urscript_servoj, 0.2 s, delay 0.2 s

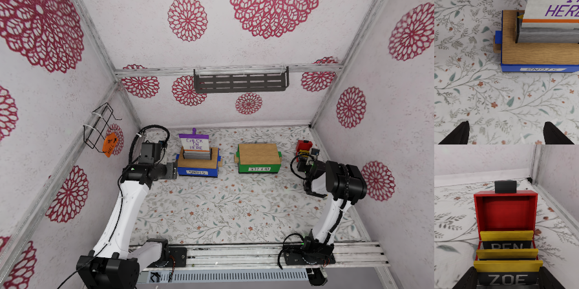R joints -18 120 39 63 -5 0, 462 -433 42, 94 -20 -30, -21 -98 -2, 57. L joints -5 68 69 -57 0 0, 297 278 229, 57 -5 -82, -9 -100 0, 72. Camera -115 52 888, 64 1 -77, -2 -100 -3
servoj([-0.3078, 2.0981, 0.6742, 1.0956, -0.0897, -0.0005]) # right
rq_move(98) # right
servoj([-0.0791, 1.1919, 1.2124, -0.9877, 0.0002, -0.0076]) # left
rq_move(57) # left

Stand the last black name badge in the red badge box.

servoj([-0.3079, 2.0977, 0.6746, 1.0969, -0.0898, -0.0006]) # right
rq_move(56) # right
